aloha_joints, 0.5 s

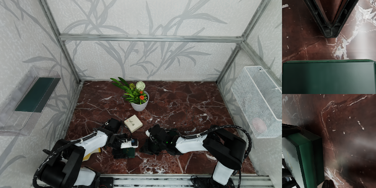R joints 55 103 41 16 -24 68, 171 63 26, 2 74 -67, -5 -67 -74, 0. L joints -21 80 31 -29 29 66, 176 144 25, -2 -52 -85, -100 3 0, 84. Camera -114 75 885, 63 -1 -77, 0 -100 1
[-0.373, 1.389, 0.536, -0.506, 0.502, 1.159, 0.88, 0.967, 1.805, 0.711, 0.278, -0.415, 1.191, 0.00]

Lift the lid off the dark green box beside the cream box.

[-0.373, 1.389, 0.536, -0.506, 0.502, 1.156, 0.87, 1.006, 1.923, 0.786, 0.366, -0.388, 1.220, 0.00]
